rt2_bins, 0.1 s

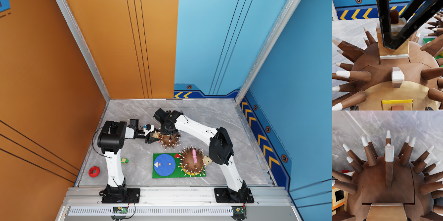R 345 41 118, 34 2 -94, 5 -100 0, 31. L 348 110 64, 3 -99 -15, -100 -2 -7, 61. Camera -124 56 884, 65 0 -76, 0 -100 -1

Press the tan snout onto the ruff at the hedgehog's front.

0 126 128 125 127 130 128 255 128 126 130 140 126 126 203
